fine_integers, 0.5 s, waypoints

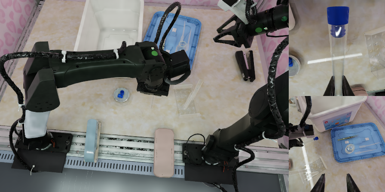R 318 -268 270, 25 66 -71, 93 -37 -1, 36. L 197 -86 94, 17 -6 -98, -12 -99 4, 13. Camera -99 -71 704, 41 3 -91, 8 -100 0
31835,-26789,27028,-21191,-14359,-8653,3619,19734,-8621,9390,30731,-1834,2740,1323

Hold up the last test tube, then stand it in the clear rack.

31839,-26790,27036,-21170,-14372,-8680,3620,21746,-12546,13159,26935,-5060,7582,0
